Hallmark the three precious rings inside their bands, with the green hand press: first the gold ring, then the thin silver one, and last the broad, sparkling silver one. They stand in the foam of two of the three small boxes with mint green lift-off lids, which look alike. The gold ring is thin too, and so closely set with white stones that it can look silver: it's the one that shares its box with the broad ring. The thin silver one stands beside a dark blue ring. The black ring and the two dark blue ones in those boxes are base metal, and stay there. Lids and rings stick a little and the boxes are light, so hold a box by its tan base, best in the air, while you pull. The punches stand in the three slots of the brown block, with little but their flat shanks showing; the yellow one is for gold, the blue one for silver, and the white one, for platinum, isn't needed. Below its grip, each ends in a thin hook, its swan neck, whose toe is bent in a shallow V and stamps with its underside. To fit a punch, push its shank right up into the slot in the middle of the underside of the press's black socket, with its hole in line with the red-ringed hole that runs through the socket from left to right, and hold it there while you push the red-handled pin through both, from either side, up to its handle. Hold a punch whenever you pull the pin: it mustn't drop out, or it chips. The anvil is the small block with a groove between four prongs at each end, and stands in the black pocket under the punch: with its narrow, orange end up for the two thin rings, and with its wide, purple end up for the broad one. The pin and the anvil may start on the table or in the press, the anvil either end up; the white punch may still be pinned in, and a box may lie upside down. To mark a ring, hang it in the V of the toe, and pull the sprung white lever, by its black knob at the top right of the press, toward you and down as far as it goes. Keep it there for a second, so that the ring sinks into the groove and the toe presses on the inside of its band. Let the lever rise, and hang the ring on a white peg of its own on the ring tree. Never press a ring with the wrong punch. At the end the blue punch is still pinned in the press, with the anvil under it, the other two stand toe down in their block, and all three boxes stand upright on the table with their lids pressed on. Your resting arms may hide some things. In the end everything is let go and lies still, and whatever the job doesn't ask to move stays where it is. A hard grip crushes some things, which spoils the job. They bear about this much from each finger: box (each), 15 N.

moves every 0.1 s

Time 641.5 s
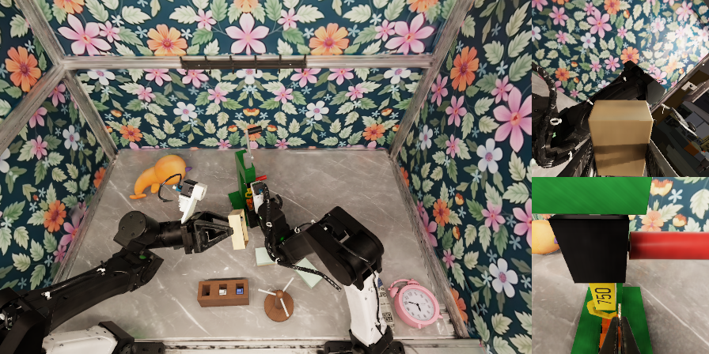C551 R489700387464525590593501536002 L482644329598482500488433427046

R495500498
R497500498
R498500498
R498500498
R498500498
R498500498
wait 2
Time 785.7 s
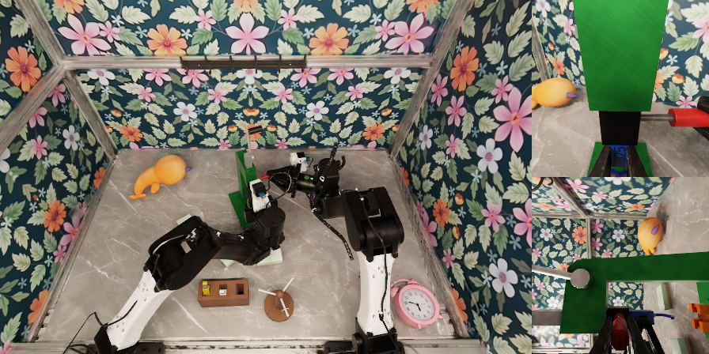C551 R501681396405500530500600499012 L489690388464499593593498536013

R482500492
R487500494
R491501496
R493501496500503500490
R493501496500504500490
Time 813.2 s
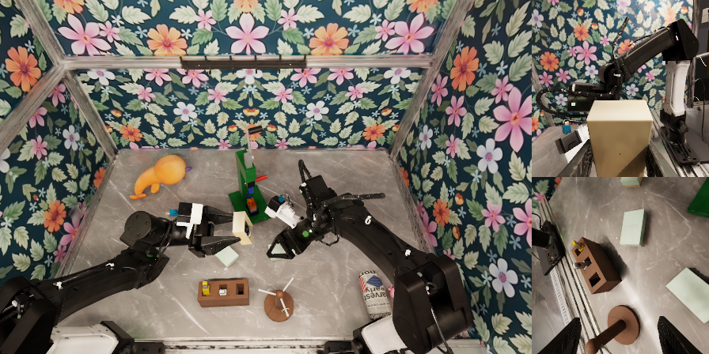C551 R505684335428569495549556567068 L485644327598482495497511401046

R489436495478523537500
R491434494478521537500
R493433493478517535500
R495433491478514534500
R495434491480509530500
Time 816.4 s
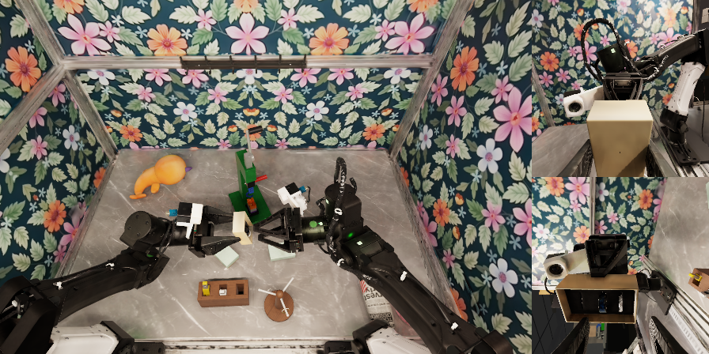C551 R496648327401514502514599510051 L485644327598482495497511401046

R493501503499501499490
R496500503499501500490
R497500503499501500490
R497500502499500500490
R498500502499500500490
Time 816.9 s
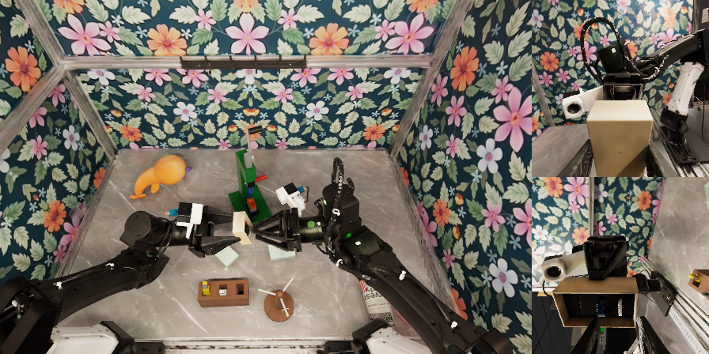C551 R495648327401514503514599509034 L485644327598482495497511401046

R498500501499500500490
R498499501499500500490
R498499501500500500490
R499499501500500500490
R500500501500500500492
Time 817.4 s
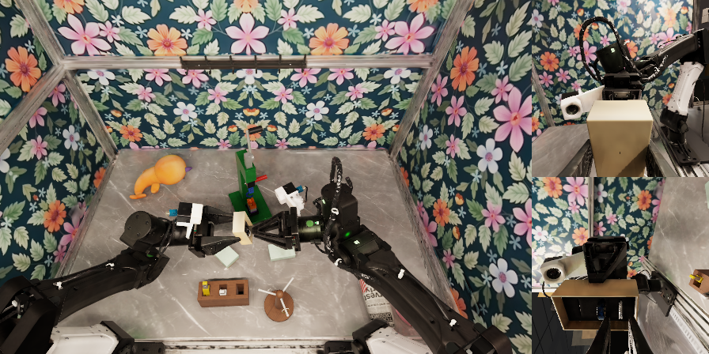C551 R494648327401514503515599509014 L485644327598482495497511401046

R500500500500500500495
hold
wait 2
R498500500
R495501500
R493501500
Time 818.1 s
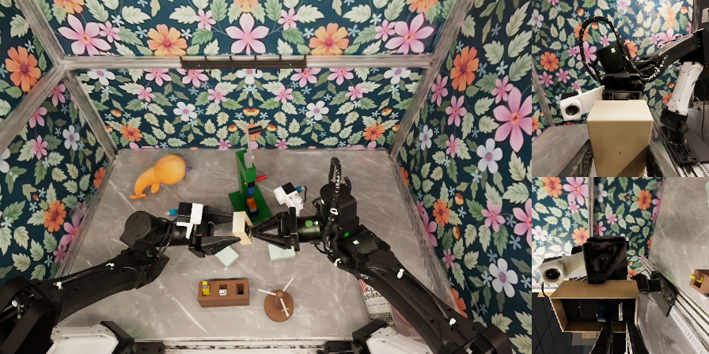C551 R494648327401514503515599509011 L485644327598482495497511401046

R492501501
R495500501
R497500502
R499499501
hold
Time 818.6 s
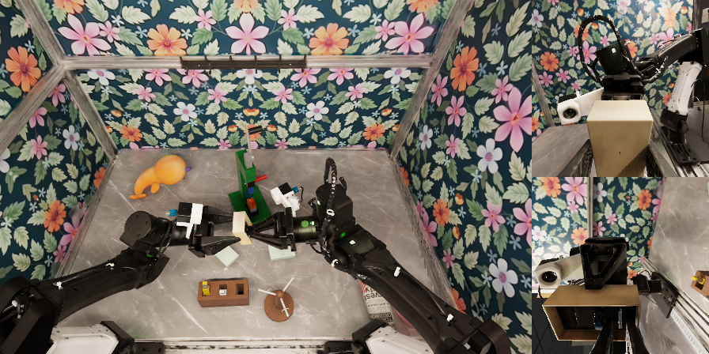C551 R492649327401515502515599508011 L485644327598482495497511401046

hold
R500500500500500500495
R500500500500500500495
R500500500500500500495
hold
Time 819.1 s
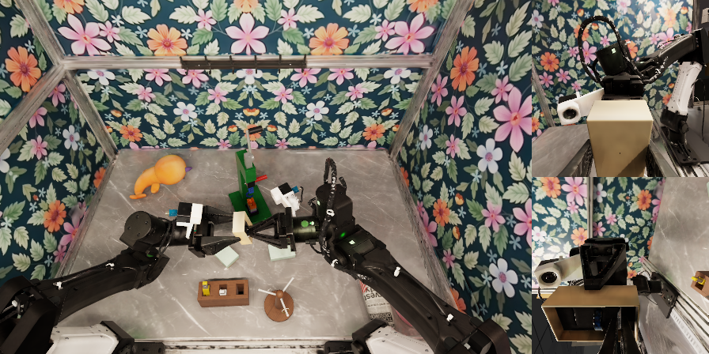C551 R492649327401515503515599508002 L485644327598482495498512401046

hold
hold
hold
R500500500500500500505
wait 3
R506499500
R512498500
R517498499
R521498496500499500500
R526498496502499500500
R529498495503498499500
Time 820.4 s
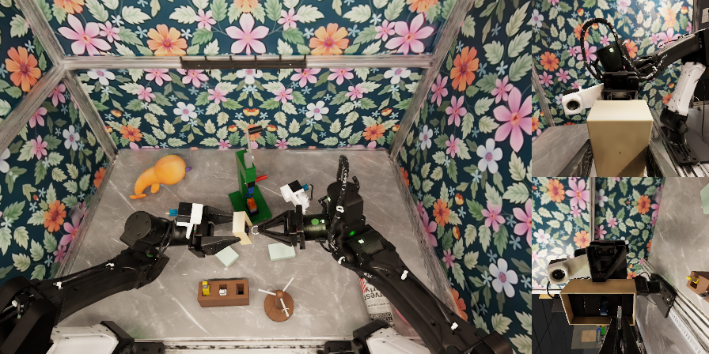C551 R498647329401514505514599509002 L485644327598482496497511401046

R527502506510503497500
R523505514517507496500
R517517527523513492500
R514527539528518488500
R508540549531521483500
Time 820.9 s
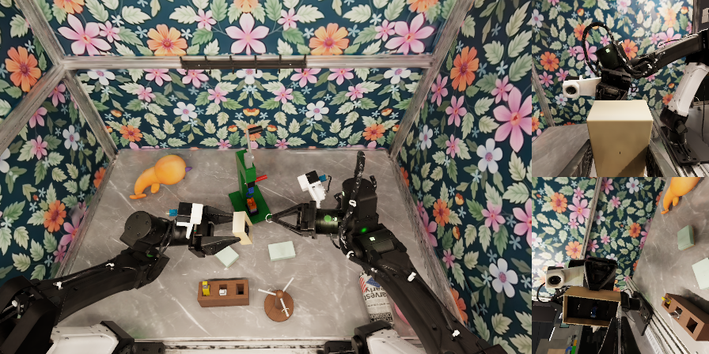C551 R505649338404517522523592530002 L485644327598482496497511401046

R504552557532524479500
R499557561532525476500
R496555561533525474500
R497550560535526473500
R500546560536527472500
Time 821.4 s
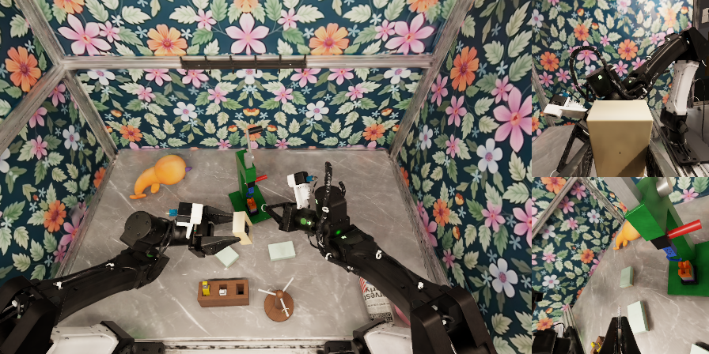C551 R500670357420529553557566549002 L485644327598482496497511401046

R504544557535528471500
R507541555535529470500
R508541551532528470500
R508542547529526471500
R504540541523521475500
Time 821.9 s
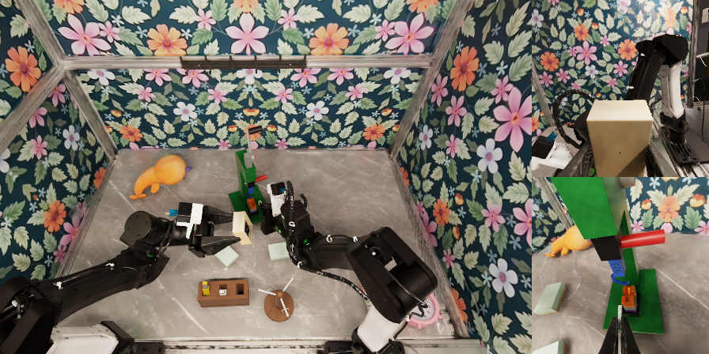C551 R496694375449532580586521546002 L485644327598482496497511401046

R499533538519517479500
R494510536515512488500
R492495534512508494500
R497489522508505498500
R502494512505504498500
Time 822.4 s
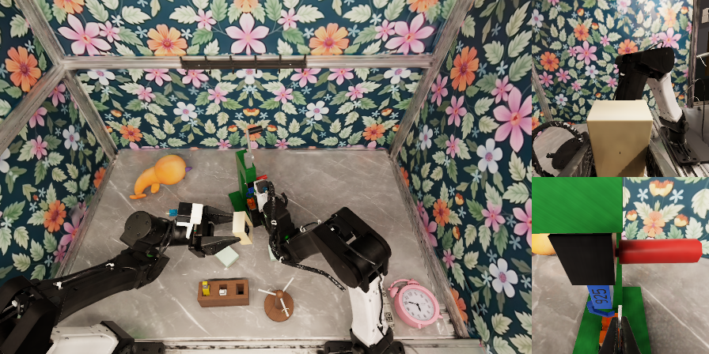C551 R491698387461525589592504539002 L485644327598482496497511401046

R506505502501503497500
R507509500499502497500
R506510500499502497500
R505510499499502498500
R505510499
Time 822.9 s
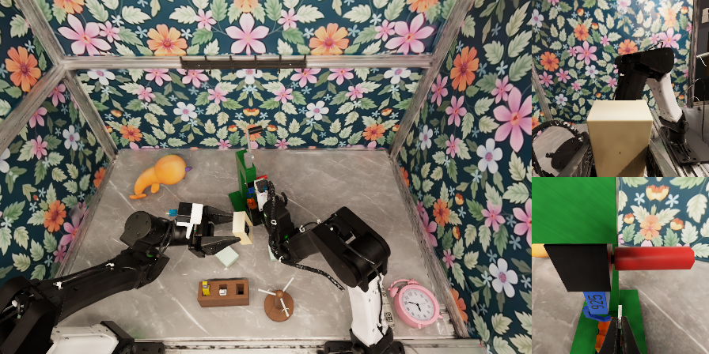C551 R492698388463524590593502538002 L485644327598482496497511401046

R504508499
R503505498
R503504498
R502504498
R502503499
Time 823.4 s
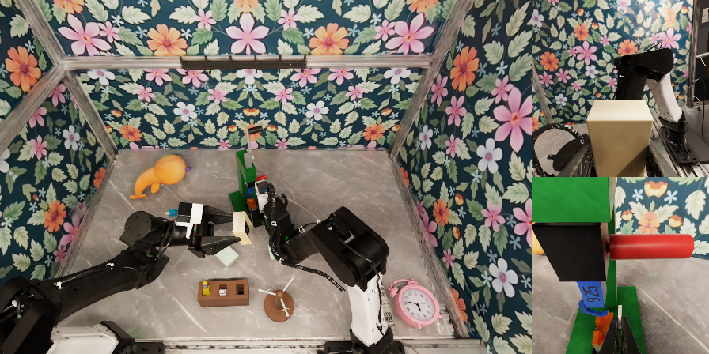C551 R492699387464525590593502537002 L485644327598482496497511401046

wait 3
R496500500
R493500500
R492500501500499499500
R492499501
R493496502
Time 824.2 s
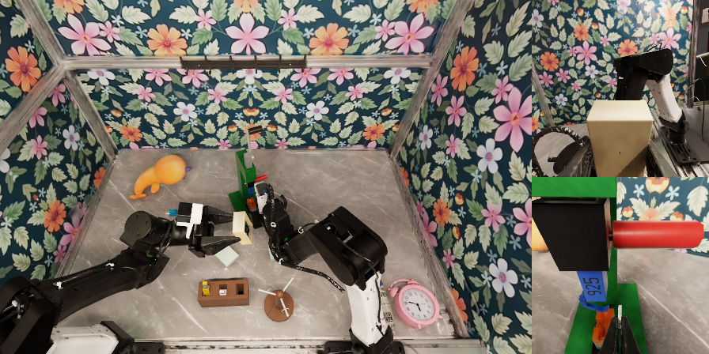C551 R492701387464526590593501537002 L485644327598482496497511401046

R494495502
R494494503
R494494503
R494494503
R495495502
R496498500
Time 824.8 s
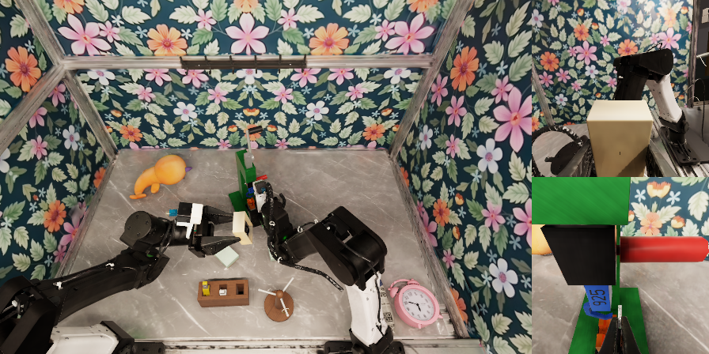C551 R491699388464524590593501537002 L485644327598482496497511401046

R498501500
hold
hold
hold
R499500499
R498500499
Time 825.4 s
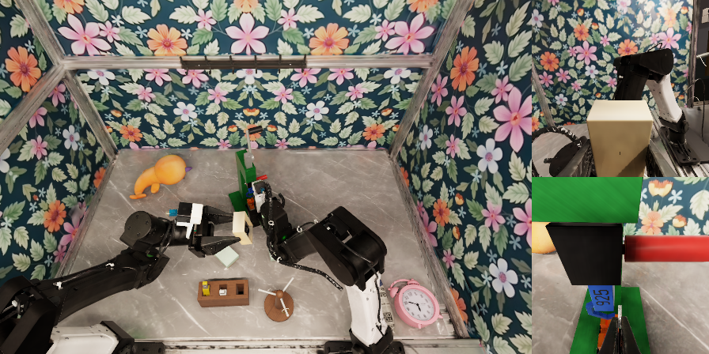C551 R490700387464525590593501538002 L485644327598482496497511401046

R496500498
R495500498
R496500499
hold
hold
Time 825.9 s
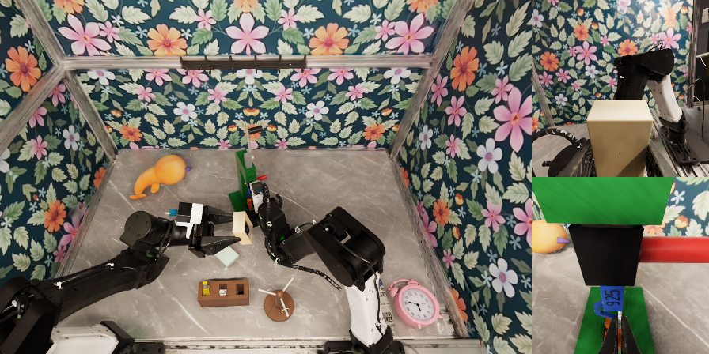C551 R489699387463525590593500538002 L485644327598482496497511401046

hold
R497502499
R495502498
R494502497
R496500498
hold
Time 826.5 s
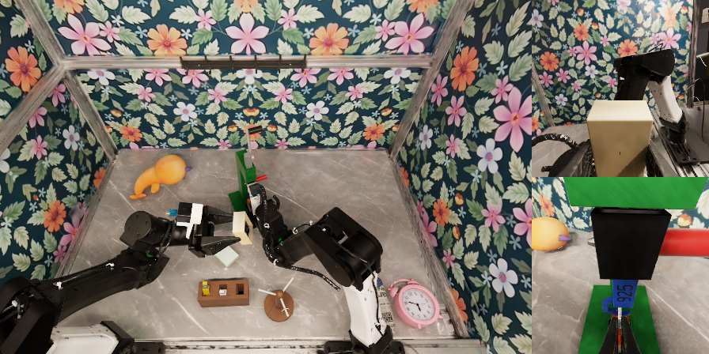C551 R487700386463526589593500538002 L485644327598482496497511401046

hold
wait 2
R500501501
R500503501500500502500
R500503501
hold
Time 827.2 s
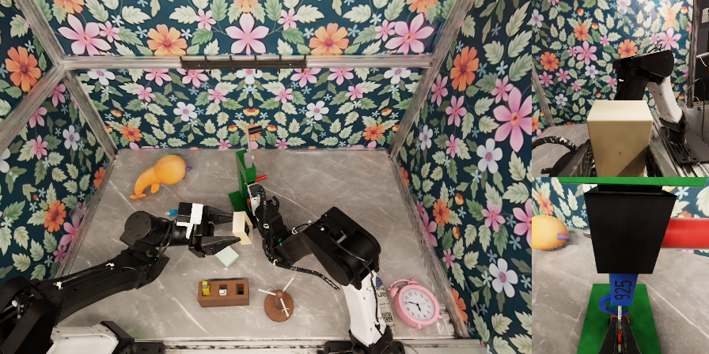C551 R487702386464526590593500537002 L485644327598482496497511401046

R500498501
R500498501
R500498501
R500498501
R500498501
hold
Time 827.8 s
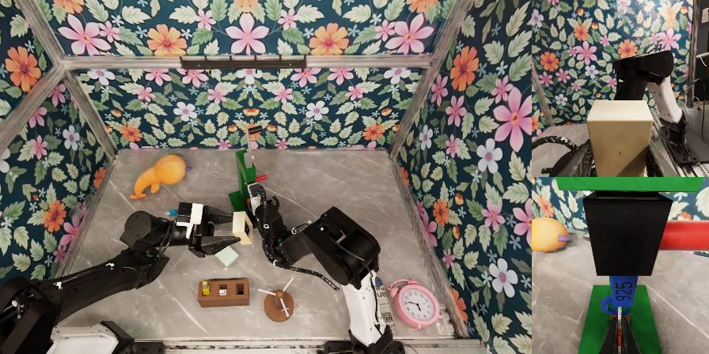C551 R487701386464525590593501537002 L485644327598482496497511401046

hold
hold
hold
hold
R500500499499500500514
R500500499499500500509
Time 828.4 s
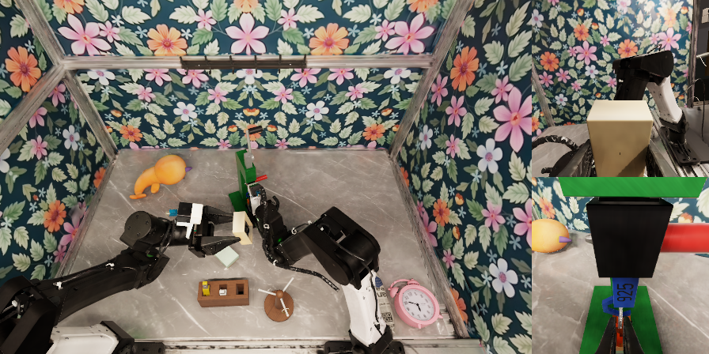C551 R487701386463525590593502538009 L485644327598482496497511401046

R501500500
hold
hold
hold
hold
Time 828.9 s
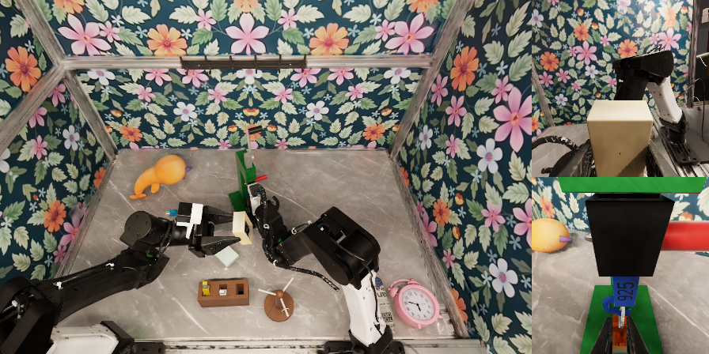C551 R487701386463525589593502538011 L485644327598482496497511401046

hold
hold
R502497495
R504495490
R507494482500500499500
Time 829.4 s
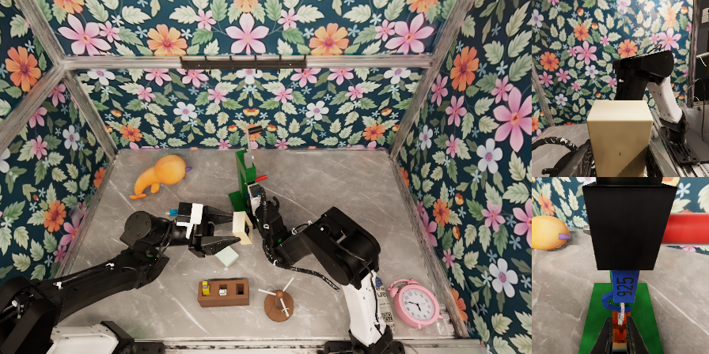C551 R488702385463527589593501538011 L485644327598482496497511401046

R511494475500499498500
R510503469496494490500
R509515467492488481500
R512524465488482472500
R516529462484477466500
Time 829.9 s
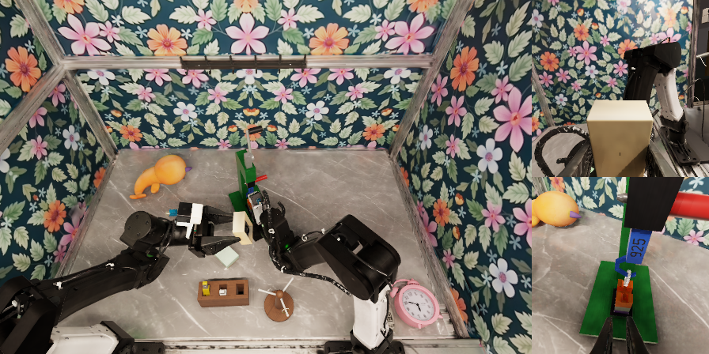C551 R491703375458539582587491548011 L485644327598482495497511401046

R520530460482474463500
R525529460481473462500
R525529460480471462500
R523525461480470463500
R522520462479469465500
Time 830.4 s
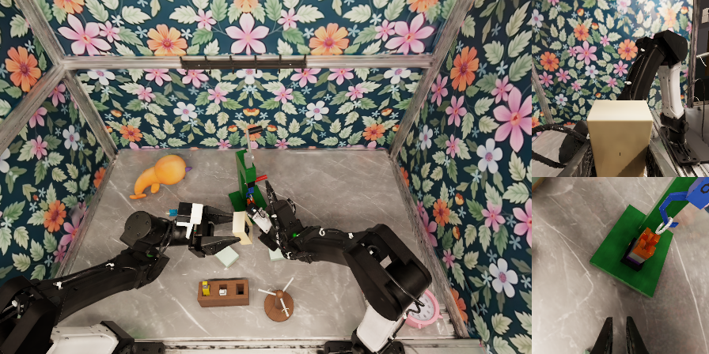C551 R498709365460571558560472575011 L485644327598482495497511401046

R523517462478469466500
R525514463477469467500
R527514463476468467500
R528517463475468468500
R530522461473468467500
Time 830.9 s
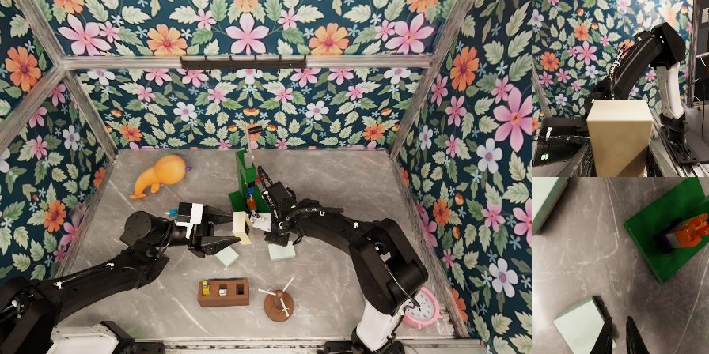C551 R504708359474592530521475594011 L485644327598482495497511401046

R529523462474470469500
R527519466476471472500
R523516472480477477500
R519513476484481481500
R516511480488487487500
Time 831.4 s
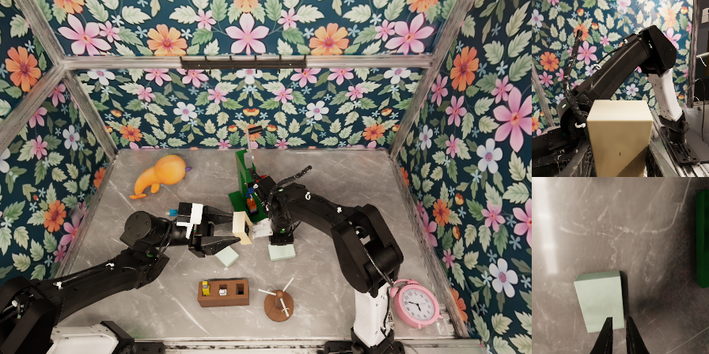C551 R509712354492599507491492599011 L485644327598482495497511401046

R513508483491491491500
R510507485493494493500
R508506488494496494500
R507506489495497495500
R506506490495497495500
